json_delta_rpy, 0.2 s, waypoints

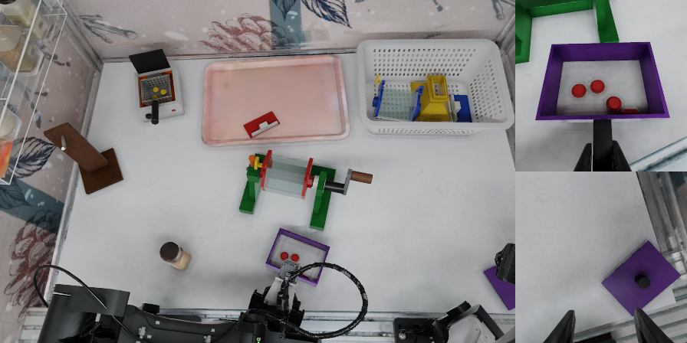R 131 -421 124, 37 -7 -93, -31 -95 -5, 54. L 84 20 72, 65 -24 -72, -37 -93 -2, 16. Camera -11 7 905, 40 8 -91, 2 -100 -8

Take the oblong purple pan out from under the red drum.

{"right": {"position": {"x": -12.2, "y": -19.4, "z": -17.0}, "rotation": {"roll": -0.6, "pitch": 3.0, "yaw": -7.3}, "grip": 0.58}, "left": {"position": {"x": 7.7, "y": -43.1, "z": 22.0}, "rotation": {"roll": -2.1, "pitch": -2.6, "yaw": -5.5}, "grip": 0.00}}
